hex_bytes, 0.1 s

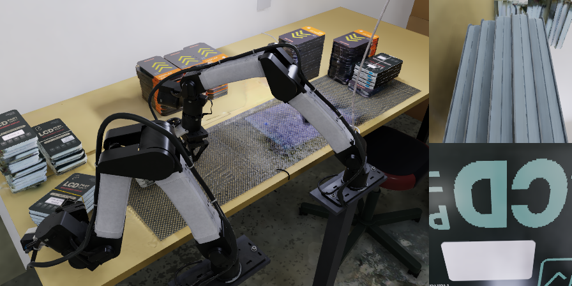R -81 793 986, -11 99 -5, -51 -2 86, 70. L -353 748 696, -42 24 88, -10 -97 22, 54. Camera 816, 0 61 79, 100 1 0

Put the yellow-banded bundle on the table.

8517F27F480080E8023C680280380C81D8057F9406
